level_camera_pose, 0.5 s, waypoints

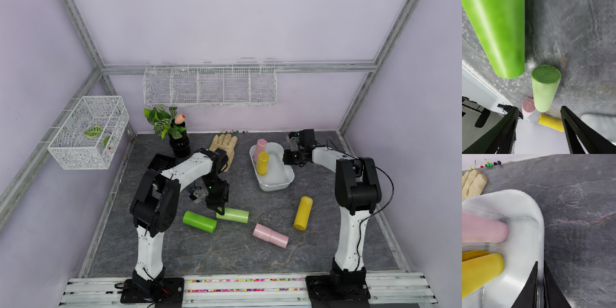R 257 823 652, -32 80 51, 95 26 19, 4. L -28 795 394, 31 90 -30, 18 26 95, 63. Camera 872, 0 77 64, 100 0 0
R564706413468580551595526519004 L493699348531590470518526595063

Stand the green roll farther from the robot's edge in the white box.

R564706413468580551595526519000 L495709349530590470518525595067
